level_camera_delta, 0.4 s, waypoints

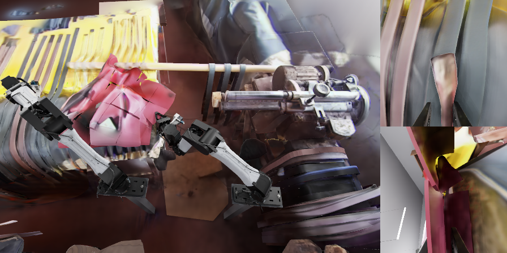R -173 904 597, -52 0 86, -19 97 -12, 20. L -742 828 576, -35 89 29, 93 29 23, 29. Camera 890, 1 86 50, 100 -1 0

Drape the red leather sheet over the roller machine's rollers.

R497497497499499498480 L507488497498501500510
